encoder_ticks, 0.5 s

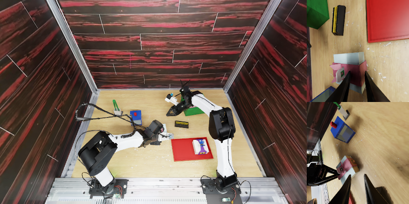R joints 17 128 105 -54 -45 -22, 417 -47 95, -6 73 -68, 69 -47 -56, 31. L joints -48 95 49 -7 -3 50, 281 16 48, 45 -40 -80, -87 0 -49, 34. Camera -123 50 883, 64 1 -77, 0 -100 -1
2245,3503,3245,1433,1531,1796,31,1507,3133,2606,1972,2012,2615,34

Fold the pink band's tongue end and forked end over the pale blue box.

2129,3377,3135,1422,1657,1928,30,1620,3263,2901,1556,2279,2604,34
